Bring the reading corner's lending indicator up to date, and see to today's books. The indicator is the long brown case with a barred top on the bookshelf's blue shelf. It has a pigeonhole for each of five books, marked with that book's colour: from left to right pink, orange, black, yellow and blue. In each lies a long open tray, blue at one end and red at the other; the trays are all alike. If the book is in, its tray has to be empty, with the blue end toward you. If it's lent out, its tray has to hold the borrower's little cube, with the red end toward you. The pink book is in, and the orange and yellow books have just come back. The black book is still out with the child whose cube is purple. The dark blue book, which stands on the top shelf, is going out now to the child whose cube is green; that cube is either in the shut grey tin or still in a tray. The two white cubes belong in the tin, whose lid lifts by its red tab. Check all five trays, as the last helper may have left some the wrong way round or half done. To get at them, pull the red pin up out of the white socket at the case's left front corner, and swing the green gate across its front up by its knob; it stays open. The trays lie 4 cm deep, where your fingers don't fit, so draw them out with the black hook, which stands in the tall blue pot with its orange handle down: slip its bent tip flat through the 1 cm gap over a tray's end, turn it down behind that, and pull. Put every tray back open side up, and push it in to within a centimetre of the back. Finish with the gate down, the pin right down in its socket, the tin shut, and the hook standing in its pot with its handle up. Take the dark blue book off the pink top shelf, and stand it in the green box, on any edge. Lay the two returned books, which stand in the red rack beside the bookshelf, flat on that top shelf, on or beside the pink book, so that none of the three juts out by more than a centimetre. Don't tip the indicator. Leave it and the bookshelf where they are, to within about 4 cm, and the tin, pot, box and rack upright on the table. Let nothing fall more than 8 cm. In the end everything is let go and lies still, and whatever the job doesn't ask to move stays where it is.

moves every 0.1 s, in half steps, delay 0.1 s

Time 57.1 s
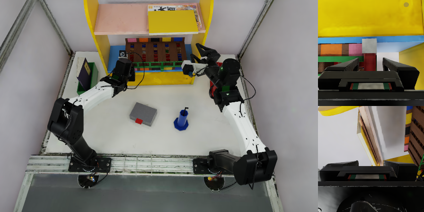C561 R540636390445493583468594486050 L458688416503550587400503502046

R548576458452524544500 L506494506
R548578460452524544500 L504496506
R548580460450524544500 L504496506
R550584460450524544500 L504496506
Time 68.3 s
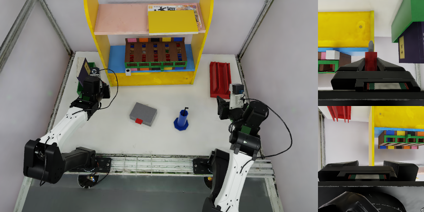C561 R572664351484528595401496484050 L427692391500551586400503498022

L455566482504504502500
L471548489506506502500
L476548491506506502500
L474554491508506502500
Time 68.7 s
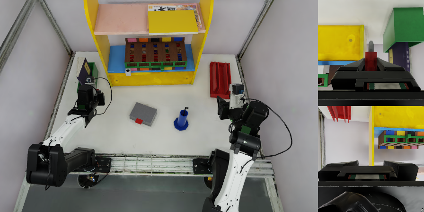C561 R572664351484528595401496484050 L420701388499552585400503496022

L465568486506504502500
L473582487504504502500
L488584497504506502500
L498564502506508502500
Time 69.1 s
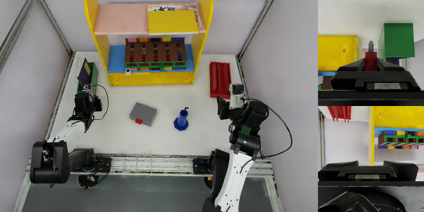C561 R572664351484528595401496484050 L414713385498552585400503496022

L500548506508506502500
L500534510512504501500
L502536508510504502500
L500538500506504502500
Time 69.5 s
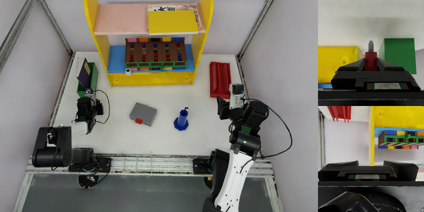C561 R572664351484528595401496484050 L414722385499552585400503497022

L502524500508504502500
L500516500508502502500
L500510498
L500510494
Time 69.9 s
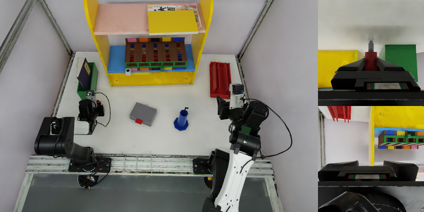C561 R572664351484528595401496484050 L414726386500550587400503498022

L500512492500502502522
L500516490498502500522
L499518488496502500514
L499522486
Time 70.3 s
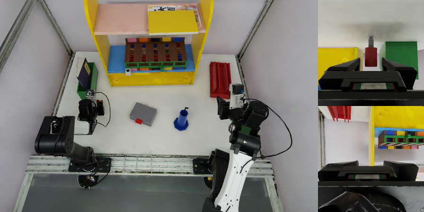C561 R572664351484528595401496484050 L414724387500547588400503498042

L499522486
L499522486
L499512480494502502500
L501504474494502502500
L500490466494502500500
L500486460492502500500
L502490454488502501500
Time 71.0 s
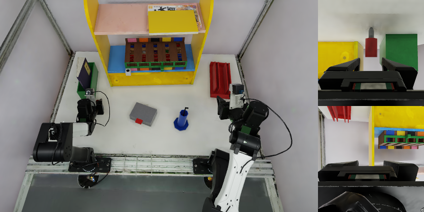C561 R572664351484528595401496484050 L414720386500544590400503498042

L506496454486502501500
L522480465494502500537
L541460480502502500537
L558434499514502499519
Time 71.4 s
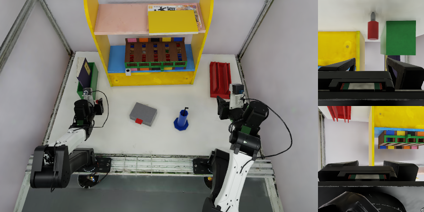C561 R572664351484528595401496484050 L417710381502540592400503501069

L559416517524498499500
L555408525532492499500
L551402530536490498500
L550388534542488496500
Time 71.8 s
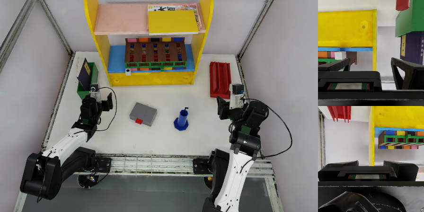C561 R572664351484528595401496484050 L430696382508527596400503507079

L550378538546488496500
L552372538548490494500
L554372536550490496500
L554370534550492498500
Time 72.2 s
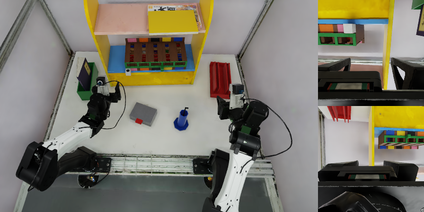C561 R572664351484528595401496484050 L441679387508506599400503508079

L556368531550492498500
L553370530550492498500
L555374527550494498500
L549392524544494500500
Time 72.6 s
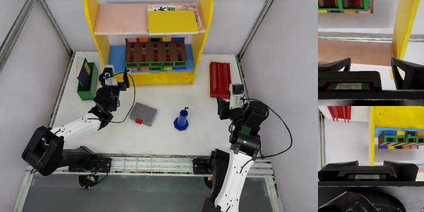C561 R572664351484528595401496484050 L451663391508485599400503509079

L543406518538496500500
L524440509526496501500
L510472504514496501500
L502498502504496504500
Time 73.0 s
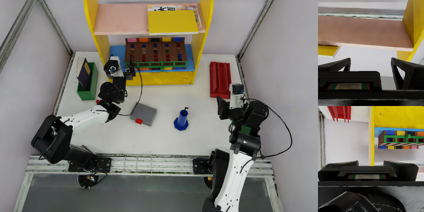C561 R572664351484528595401496484050 L458646393507464593400504509079

L504510506500496504500
L506514508498498506500
L506516508
L508516508
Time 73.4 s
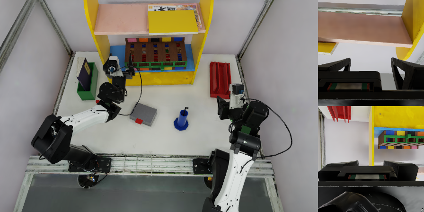C561 R572664351484528595401496484050 L458645393506462592400504508079

L508516508
L508516508
L508516508
L508516508
L506516508
L504510504
L502504502
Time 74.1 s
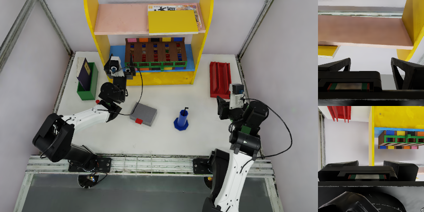C561 R572664351484528595401496484050 L459647393506463593400502507079

hold
hold
L528492503504498500500
L556480507508498500500
L558480507508498500500
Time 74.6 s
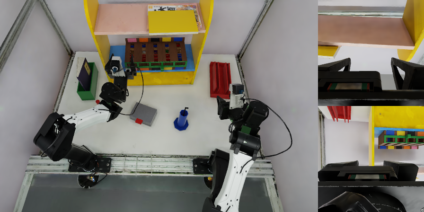C561 R572664351484528595401496484050 L461646394506462592400501507079

L554476508510494500500
L552470508512490497500
L563464511514490497500
L572466509514492499500
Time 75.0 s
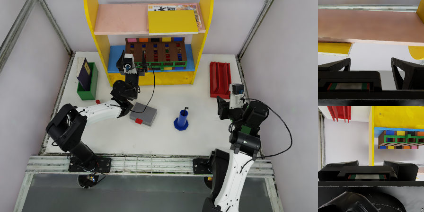C561 R572664351484528595401496484050 L474642395506457590400501507079

L568470509512490501500
L558474509512490501500
L558474509510490502500
L563476511510492502500
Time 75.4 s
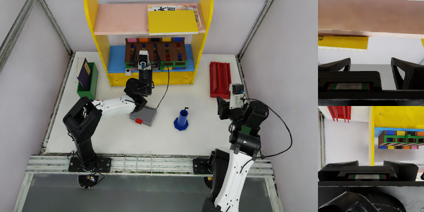C561 R572664351484528595401496484050 L487637397504450587400502505079

L552482510508494502500
L556484509506494504500
L563486513506492506500
L573482515508492506500
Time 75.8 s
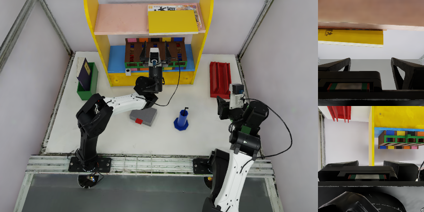C561 R572664351484528595401496484050 L495633397501445584400503504079

L577488514508492508500
L573494517506494510500
L567494517504494510500
L557494525506494510500
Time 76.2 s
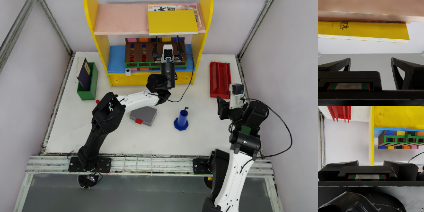C561 R572664351484528595401496484050 L508627399498438579400506501079

L552498536509494512500
L538508550509496514500
L533516563511498518500
L517524575507498520500
